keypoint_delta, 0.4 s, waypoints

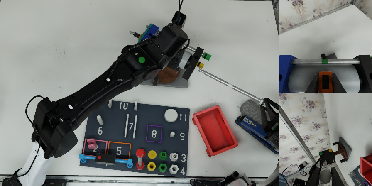R 378 810 260, -31 28 91, -17 92 -35, 18. L 106 785 441, 36 68 64, 87 -1 -49, 20. Camera 990, 1 94 34, 100 -1 0

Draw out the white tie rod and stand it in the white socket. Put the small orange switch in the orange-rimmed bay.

R499498500488509493493476506 L500500500483500509517500490
